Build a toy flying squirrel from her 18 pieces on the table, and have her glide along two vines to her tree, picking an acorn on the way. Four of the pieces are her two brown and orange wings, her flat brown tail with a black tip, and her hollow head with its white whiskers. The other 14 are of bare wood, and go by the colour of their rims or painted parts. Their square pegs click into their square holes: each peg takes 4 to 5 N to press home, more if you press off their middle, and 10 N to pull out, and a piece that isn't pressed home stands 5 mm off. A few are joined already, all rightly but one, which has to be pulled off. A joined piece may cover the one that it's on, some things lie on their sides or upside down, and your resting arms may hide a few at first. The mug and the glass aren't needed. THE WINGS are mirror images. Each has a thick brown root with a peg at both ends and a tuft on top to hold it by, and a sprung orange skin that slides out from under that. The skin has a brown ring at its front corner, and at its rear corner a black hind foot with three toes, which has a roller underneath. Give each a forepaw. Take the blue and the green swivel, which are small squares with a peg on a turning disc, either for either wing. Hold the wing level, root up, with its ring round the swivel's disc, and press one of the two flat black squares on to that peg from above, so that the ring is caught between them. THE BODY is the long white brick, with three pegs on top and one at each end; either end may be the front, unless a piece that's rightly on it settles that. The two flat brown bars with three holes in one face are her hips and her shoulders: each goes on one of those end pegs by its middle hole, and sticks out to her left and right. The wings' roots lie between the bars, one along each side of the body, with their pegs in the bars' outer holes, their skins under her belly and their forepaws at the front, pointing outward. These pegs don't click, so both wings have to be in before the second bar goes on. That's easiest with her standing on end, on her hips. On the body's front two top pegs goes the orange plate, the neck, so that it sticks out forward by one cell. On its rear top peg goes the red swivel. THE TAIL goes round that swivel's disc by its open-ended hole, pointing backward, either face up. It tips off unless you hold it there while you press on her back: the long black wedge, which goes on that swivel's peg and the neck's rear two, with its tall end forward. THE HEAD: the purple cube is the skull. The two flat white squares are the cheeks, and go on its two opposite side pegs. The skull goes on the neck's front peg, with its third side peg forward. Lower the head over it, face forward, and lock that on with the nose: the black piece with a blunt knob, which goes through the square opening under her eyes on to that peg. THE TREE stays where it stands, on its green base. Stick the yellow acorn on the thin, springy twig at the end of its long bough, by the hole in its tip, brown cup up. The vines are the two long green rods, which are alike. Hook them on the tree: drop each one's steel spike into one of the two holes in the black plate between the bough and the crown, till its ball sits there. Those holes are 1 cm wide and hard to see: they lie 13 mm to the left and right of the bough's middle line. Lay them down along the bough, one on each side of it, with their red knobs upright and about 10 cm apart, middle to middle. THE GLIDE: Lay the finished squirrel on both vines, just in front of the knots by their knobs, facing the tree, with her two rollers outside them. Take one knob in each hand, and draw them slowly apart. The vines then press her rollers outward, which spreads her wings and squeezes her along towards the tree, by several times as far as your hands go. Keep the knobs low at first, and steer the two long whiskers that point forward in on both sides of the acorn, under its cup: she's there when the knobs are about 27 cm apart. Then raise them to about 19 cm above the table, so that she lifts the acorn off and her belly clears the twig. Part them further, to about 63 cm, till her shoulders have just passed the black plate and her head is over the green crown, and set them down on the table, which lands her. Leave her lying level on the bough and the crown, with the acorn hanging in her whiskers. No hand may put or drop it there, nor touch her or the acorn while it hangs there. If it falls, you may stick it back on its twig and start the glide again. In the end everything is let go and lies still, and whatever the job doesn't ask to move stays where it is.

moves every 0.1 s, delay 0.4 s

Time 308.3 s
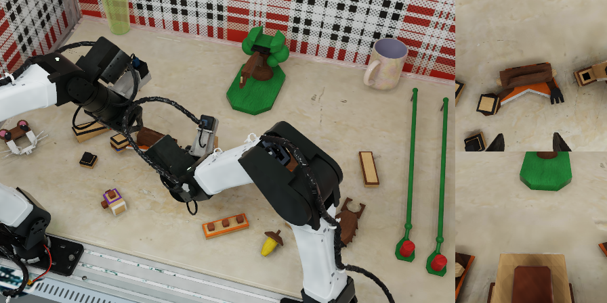C550 R491720436522549584596502474031 L451700439528588539583498444044

R504507498
R504507498
R504507498
R503507498
R503507498
R503506498
R503505499
R503504499
R502504499
